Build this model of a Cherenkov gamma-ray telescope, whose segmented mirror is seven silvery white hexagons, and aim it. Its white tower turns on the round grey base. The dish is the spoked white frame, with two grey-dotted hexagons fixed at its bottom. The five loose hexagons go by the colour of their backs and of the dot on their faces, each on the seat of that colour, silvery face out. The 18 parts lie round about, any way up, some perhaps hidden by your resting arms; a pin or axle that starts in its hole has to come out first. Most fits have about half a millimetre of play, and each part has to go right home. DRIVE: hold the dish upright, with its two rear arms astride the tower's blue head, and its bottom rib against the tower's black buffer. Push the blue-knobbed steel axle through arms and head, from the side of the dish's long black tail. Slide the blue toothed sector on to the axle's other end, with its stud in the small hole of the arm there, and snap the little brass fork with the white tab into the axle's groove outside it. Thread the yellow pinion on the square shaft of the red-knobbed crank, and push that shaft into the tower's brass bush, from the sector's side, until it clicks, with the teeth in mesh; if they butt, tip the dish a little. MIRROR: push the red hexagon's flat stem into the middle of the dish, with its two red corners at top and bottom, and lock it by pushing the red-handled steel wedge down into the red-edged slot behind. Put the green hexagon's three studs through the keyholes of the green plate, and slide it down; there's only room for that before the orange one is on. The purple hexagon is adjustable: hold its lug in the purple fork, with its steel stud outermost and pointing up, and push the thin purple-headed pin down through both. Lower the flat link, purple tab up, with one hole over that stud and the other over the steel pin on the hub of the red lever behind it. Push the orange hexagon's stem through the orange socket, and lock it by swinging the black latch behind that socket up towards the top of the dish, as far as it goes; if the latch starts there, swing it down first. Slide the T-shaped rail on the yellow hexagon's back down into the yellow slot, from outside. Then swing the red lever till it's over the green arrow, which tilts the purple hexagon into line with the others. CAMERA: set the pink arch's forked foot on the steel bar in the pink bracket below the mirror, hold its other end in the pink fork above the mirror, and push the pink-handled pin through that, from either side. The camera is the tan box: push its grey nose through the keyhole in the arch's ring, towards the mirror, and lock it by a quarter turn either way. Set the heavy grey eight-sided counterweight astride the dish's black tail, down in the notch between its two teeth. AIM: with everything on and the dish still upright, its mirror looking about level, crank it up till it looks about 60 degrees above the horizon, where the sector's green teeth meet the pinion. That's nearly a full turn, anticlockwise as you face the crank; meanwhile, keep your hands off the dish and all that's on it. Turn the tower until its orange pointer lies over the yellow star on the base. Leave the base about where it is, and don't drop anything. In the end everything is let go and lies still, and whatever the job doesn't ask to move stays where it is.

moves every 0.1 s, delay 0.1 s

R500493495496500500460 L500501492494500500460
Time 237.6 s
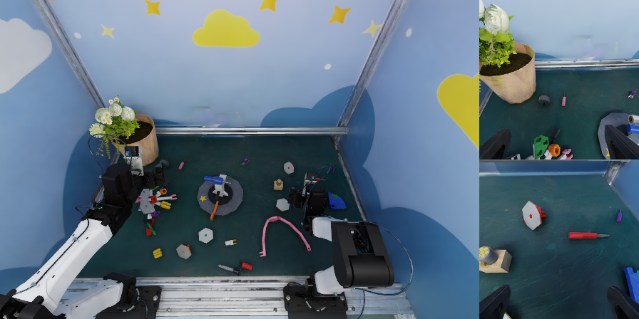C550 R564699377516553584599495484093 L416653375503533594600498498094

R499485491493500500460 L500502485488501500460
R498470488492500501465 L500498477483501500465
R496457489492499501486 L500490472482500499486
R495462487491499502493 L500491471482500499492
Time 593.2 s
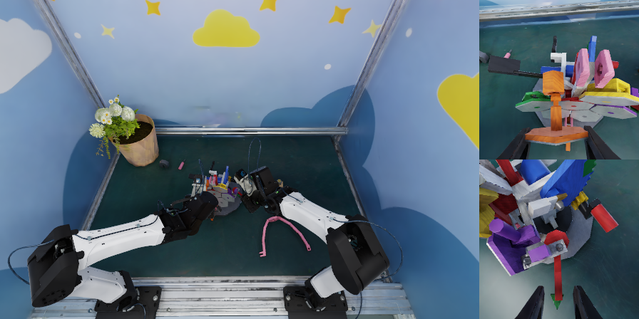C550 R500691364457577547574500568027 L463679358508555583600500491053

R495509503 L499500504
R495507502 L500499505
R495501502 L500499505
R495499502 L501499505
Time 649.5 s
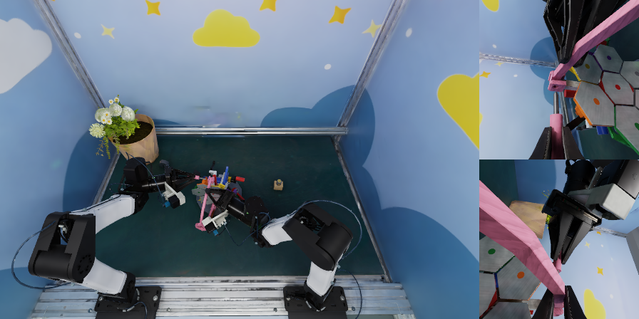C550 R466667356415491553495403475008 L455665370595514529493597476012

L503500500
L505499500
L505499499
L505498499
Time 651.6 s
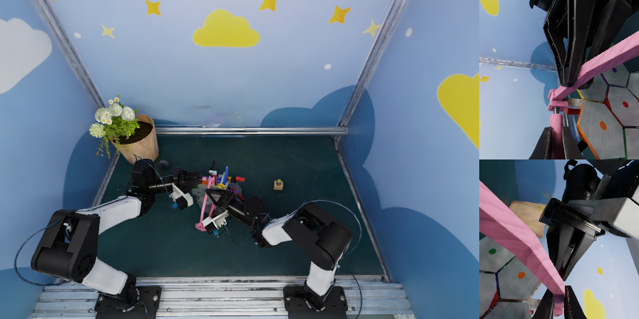C550 R466667356415491552495403475008 L462665369595513528494597477012

L505500499
L505500499
L503500499
L502500499
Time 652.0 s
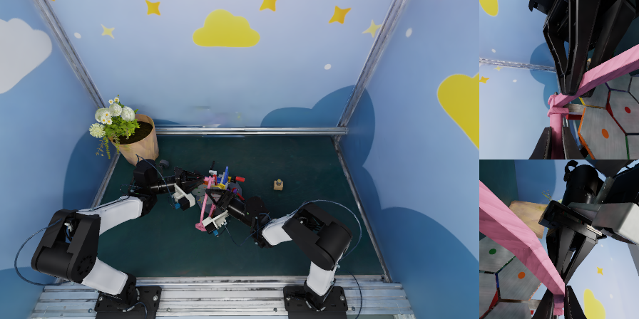C550 R466667356415491552495403475008 L464665368595513528494597476012

L502500498
L502499498
L502500498
L502500499
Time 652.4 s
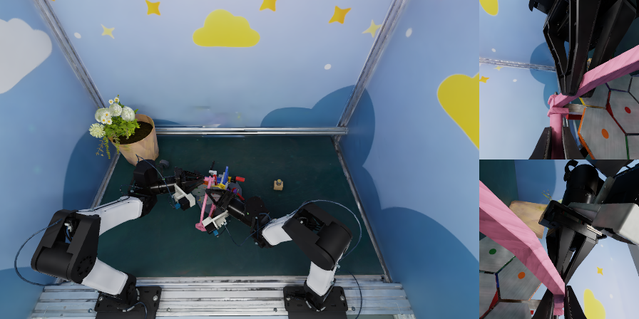C550 R466667356415491552495403475008 L464665368595513528494597476012

L502500499
L502500499
L502500499
hold
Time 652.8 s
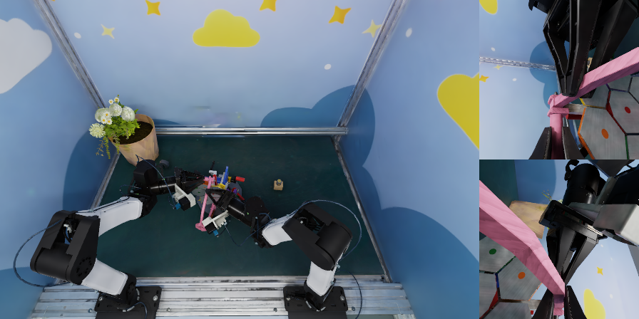C550 R466667356415491552495403475008 L464665368595513529494597476012

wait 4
L500500499
L500501500
L500501500500500500514
L500501500500500500507
L500501500500500500505
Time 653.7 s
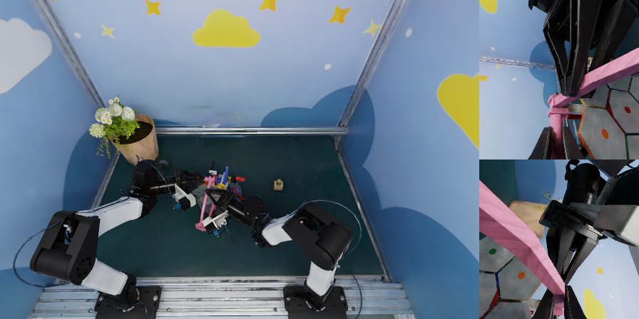C550 R466667356415491553495403475008 L465666368595514529493597476017

L495499502
L493499504
L494499503
L495498502
L496498502
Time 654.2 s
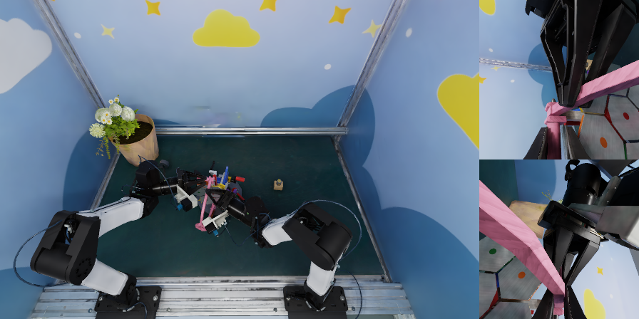C550 R466667356415491553495403475008 L465666367595514528493597475019

L498498501
L496498497
L492498495501502499500
L483496492
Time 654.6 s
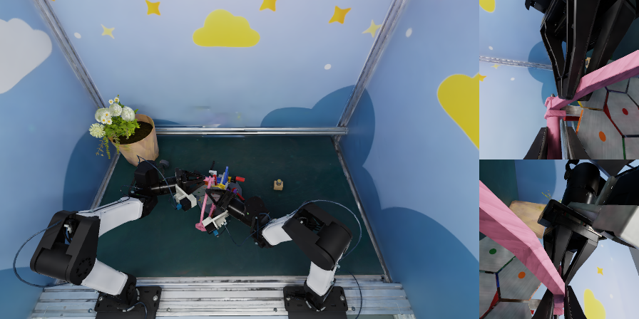C550 R466667356415491552495403475008 L464666368595514529493597475019

L476494490
R500500501501500500514 L482495490
R500500501501500500511 L492496491
R499500500501500500509 L501499492500503501500
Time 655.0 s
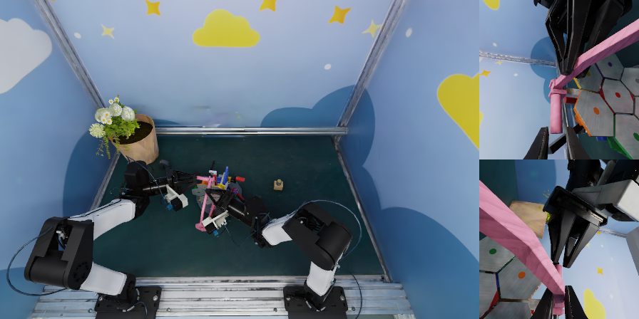C550 R466667356415491552495403475014 L457665367594513531495597476019

L502500494
L503499495
L502498495
L502498496
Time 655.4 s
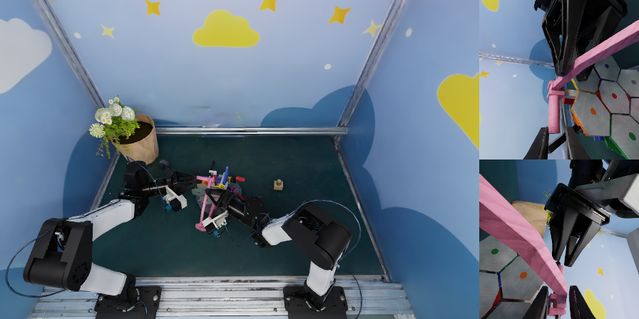C550 R466668356415491553494403475019 L457665367594514530494597475019

R500498500 L501498498
R504497498
R508497495
R516498490
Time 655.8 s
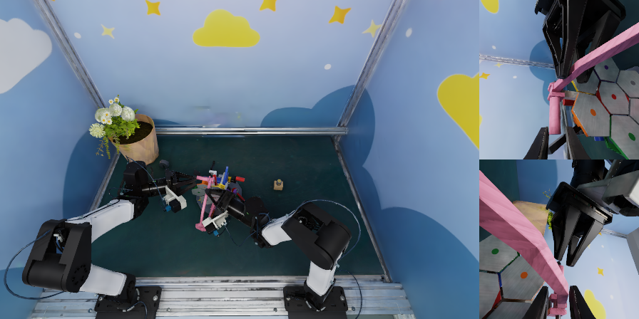C550 R466668356415491552494404474019 L457665366595514529493597475019

R524498484
R530497484497504504540
R532498487493508508540
R537498490485515515523 L492502500495498500500
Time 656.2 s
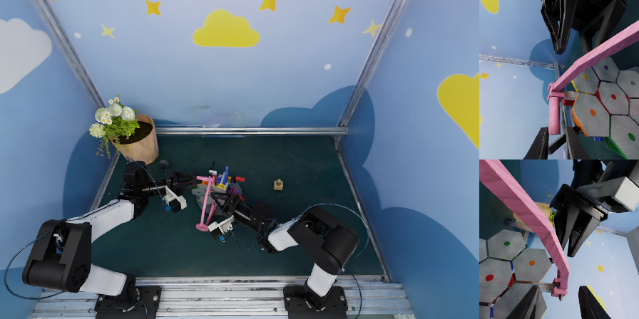C550 R472669352416492554493403476048 L457665366595514529493597475019

R544496493479521521500 L483506500489496500500
R548495493474524527500 L473509506480490500500
R551496496472526530500 L466512513472484499500
R551503500470526532500 L464514521466478498500
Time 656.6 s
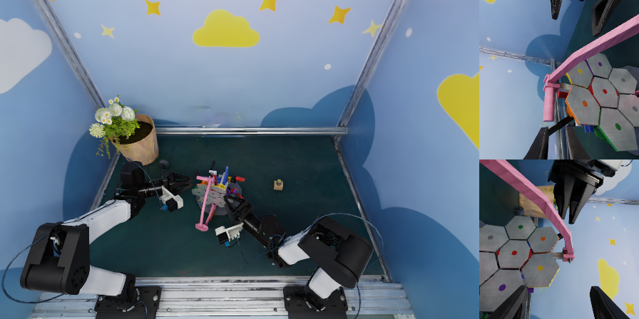C550 R484670348429493570506400495060 L452667366593518532494593465019

R551510503469526533500 L463515527462474498500
R550518507469525533500 L463517531461471498540
R550523509470524534500 L462519532461469498540
R549526512472524536500 L462524532460468497523
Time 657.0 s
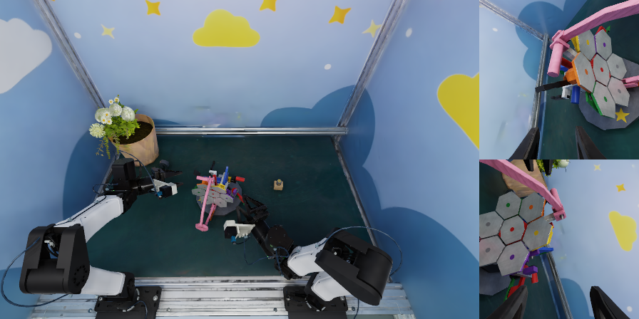C550 R497671348450495586537408516060 L442669373585528545507578438048

R548527514474523537500 L462529532460467497500
R548530518476523538500 L461530532460466496500
R549535522477524538500 L461529532462465496500
R547541525478524538500 L461528532463463497500
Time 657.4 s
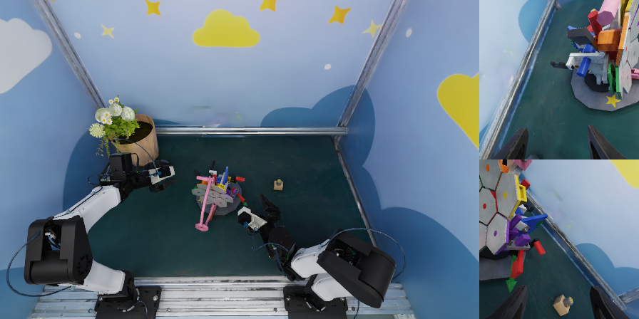C550 R510678353472503596569432523060 L432674382571544555530551420060

R546543526479524539500 L461529531465462497500
R542543530481523538500 L460529531466461497500
R538541534483523538500 L459530530467460498500
R530538534485520535500 L459531531469459499500
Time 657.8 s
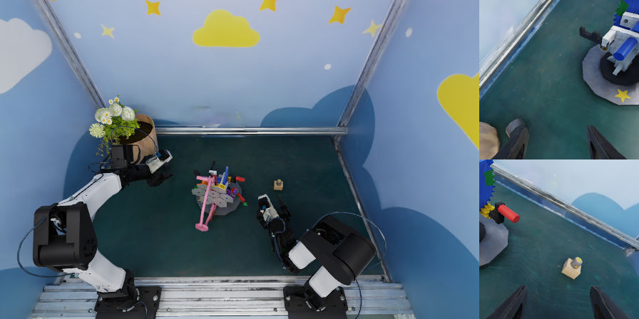C550 R526692363496519598592462511060 L423680391554561558557524422060

R525538532486518531500 L459531530470458499500
R519531528489514526500 L460532530472457500500
R515528525491511521500 L461532531474458501500
R510522518493507515500 L464531530478461502500
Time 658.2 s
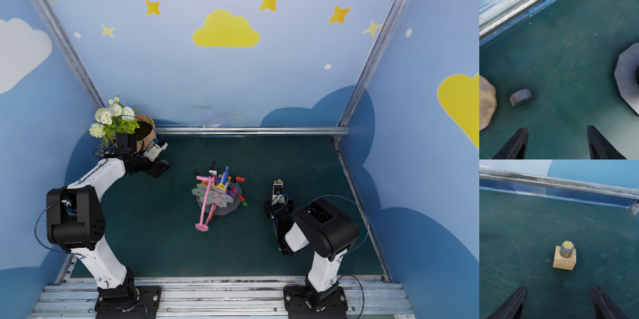C550 R536703375510531594599491492060 L412688403531578555586503448060

R505517513495504511500 L468530528481464503500
R503513512497502507500 L475528523485471503500
R502511514498501504500 L481526522489476504500
R502508510498500503500 L486524516492483504500
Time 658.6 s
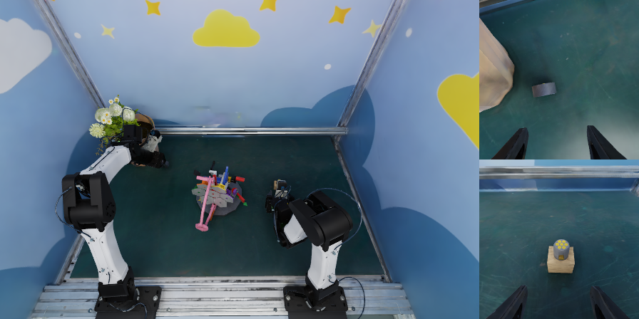C550 R538707379512535593599498488060 L406693412516585550596498472060

R501503505 L490522512494488503500
L493522509496492503500
L495522510497495503500
L496518509498496503500
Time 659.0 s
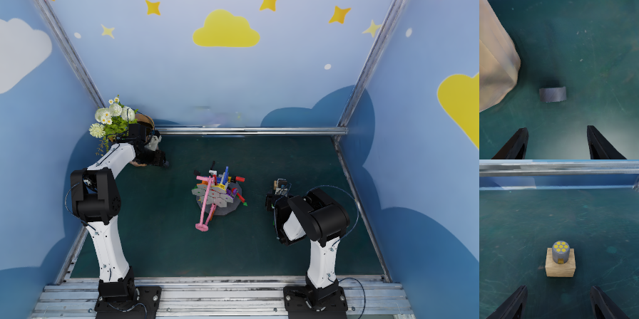C550 R538708381511536593599499488060 L404698415511588547598498482060

L496513508499497503500
L496508507500497503500
L496506507501498503500
L497506507501498502500
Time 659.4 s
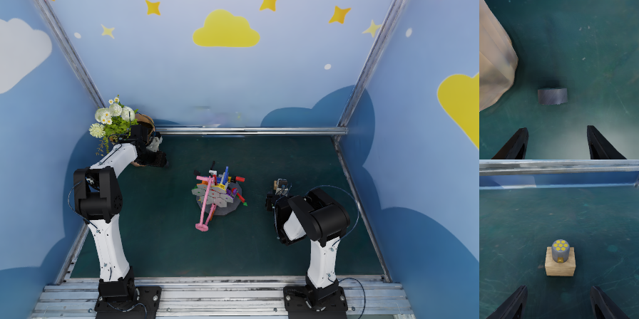C550 R538709381511537592599500488060 L404701415510588546599497483060

L497506507501498502500
R500498500 L497505506
R500497501 L498504505
R500497501 L499501503
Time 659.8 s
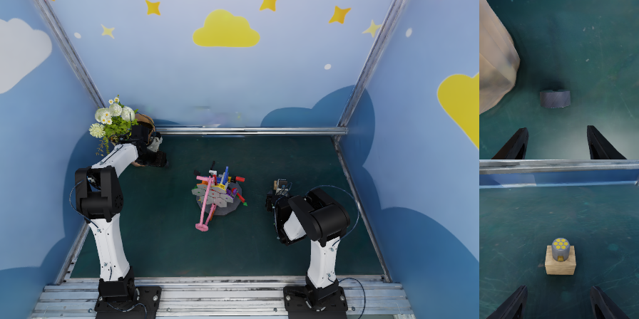C550 R538709381511537592599500489060 L403702417508588546599499485060

R500498500 L500499502
hold
hold
hold
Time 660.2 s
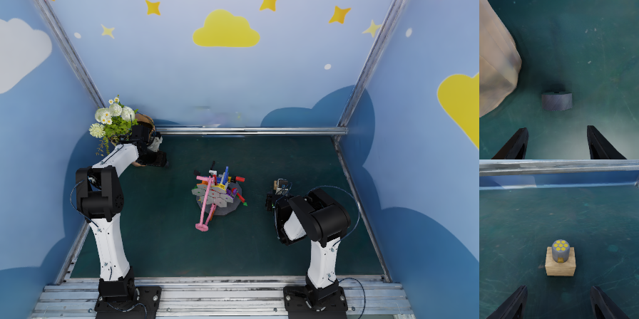C550 R538708381511537592599500489060 L403702417507588547599499485060

hold
R501504510 L501509506499500500500
R502507519 L502516510499499501500
R502508521 L502519510
R501512518 L502521507
R500513514 L500517506
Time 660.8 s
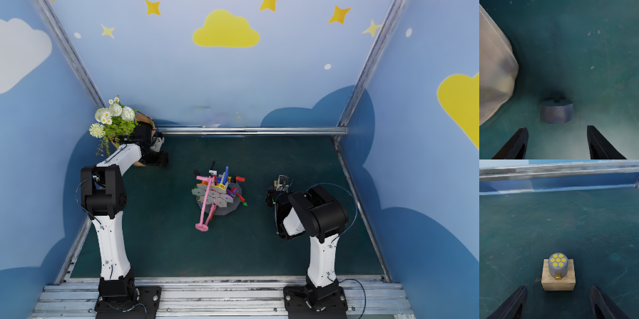C550 R539708386512536593599502487060 L404706420507589546599500486060

R499512512 L499511508
R499511511 L499509507
R499510509 L499508506
R500510509 L500509505
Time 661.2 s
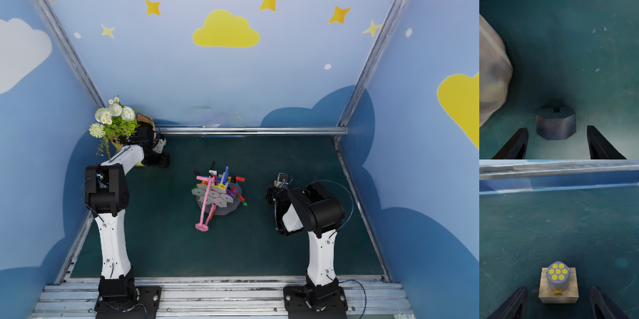C550 R540710391511536593599502487060 L404710422507589546599500486060

R500510508 L500508503
R500509508 L500509503
R500510508 L500509503499500500500
R500510507 L500508503
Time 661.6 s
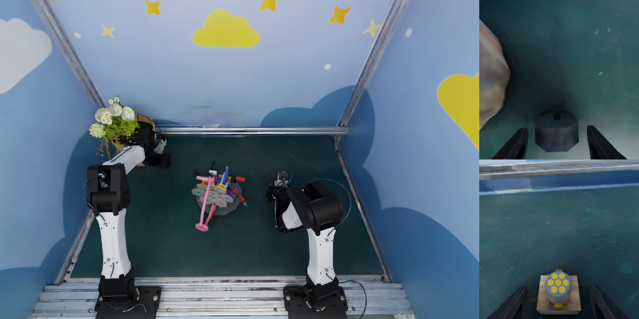C550 R540711393511536593599502487060 L404712423506589546599500486060

R500510504 L500506501
R499509501 L500504499
R499509500 L500503499
R499509500 L500503499
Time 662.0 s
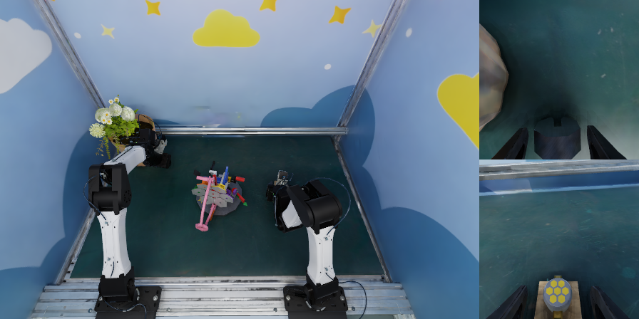C550 R540711394511536593599502487060 L404714424506589546599500486060

R499509500 L500503499
R499507500 L500502499
R499503501 L500502499
L500502499
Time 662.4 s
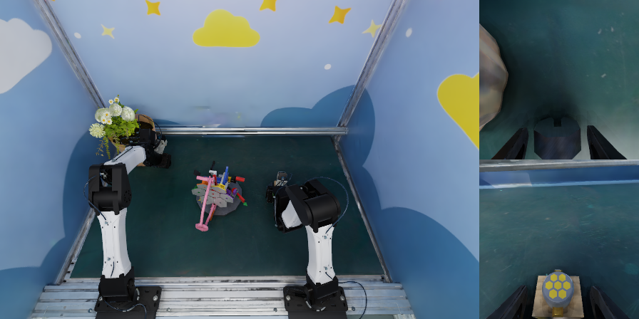C550 R540714394511537592599501488060 L404714424506589546599500486060

hold
hold
hold
hold
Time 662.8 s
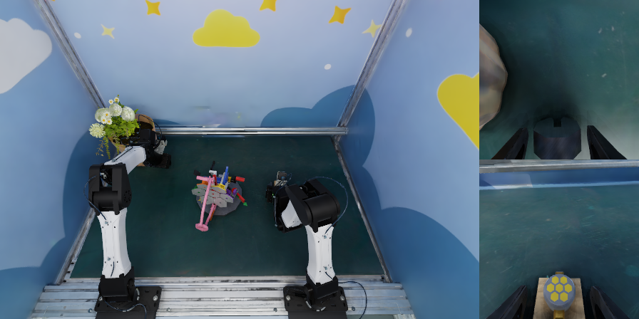C550 R540713394511537592599501488060 L404714424506589546599500486060

hold
R500500500500500500460 L500501499499500500460
R500500500500500500460 L500501499499500500460
R500500500500500500460 L500500499499500500460
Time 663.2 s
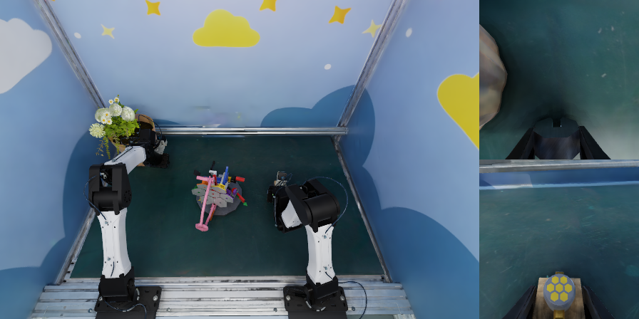C550 R540713394511537592599501488040 L404714424507589546599500486042

R500500500500500500463 L500500499500500500460
R500500500500500500463 L500500499500500500460
R500500500500500500463
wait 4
R500498499 L500498498
R500496499499500500490 L500495498499500500490
R500485499 L500486498
R500475500500500500490 L500476499
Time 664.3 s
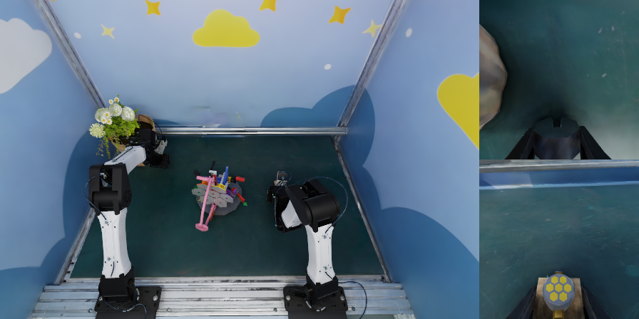C550 R540713394511537592599500488038 L404714423506589545599500486042

R500476500 L500476500
R500482500 L500477503
R501493499 L500481505504500500490
R501497498 L500483505504500500490
